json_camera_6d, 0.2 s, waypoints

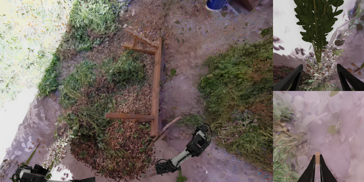R 571 474 1391, 21 55 81, -53 76 -38, 11. L -813 697 1284, 6 33 94, -96 -25 15, 85. Camera 1520, 0 -45 -89
{"right": {"position": [0.571, 0.474, 1.391], "rotation": [0.823, 0.344, -0.452, -0.527, 0.758, -0.384], "gripper": 0.011}, "left": {"position": [-0.813, 0.697, 1.284], "rotation": [-0.281, 0.912, -0.299, -0.958, -0.247, 0.148], "gripper": 0.085}}

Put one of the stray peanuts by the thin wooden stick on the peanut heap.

{"right": {"position": [0.564, 0.472, 1.381], "rotation": [0.826, 0.337, -0.452, -0.523, 0.757, -0.392], "gripper": 0.009}, "left": {"position": [-0.813, 0.700, 1.285], "rotation": [-0.281, 0.910, -0.305, -0.958, -0.246, 0.148], "gripper": 0.085}}
